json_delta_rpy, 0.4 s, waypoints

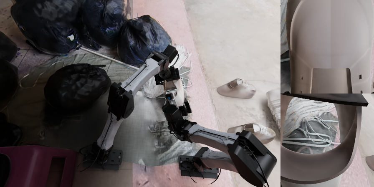R 297 -135 123, 91 -21 -35, 1 -85 52, 94. L 403 -85 172, 19 -40 -89, 8 -90 42, 85. Camera -110 49 844, 53 3 -85, 8 -100 1

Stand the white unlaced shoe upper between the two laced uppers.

{"right": {"position": {"x": 34.0, "y": 24.6, "z": 13.0}, "rotation": {"roll": 3.7, "pitch": -3.7, "yaw": 6.4}, "grip": 1.00}, "left": {"position": {"x": 8.9, "y": -3.9, "z": -5.5}, "rotation": {"roll": -0.5, "pitch": -1.2, "yaw": 0.4}, "grip": 0.53}}
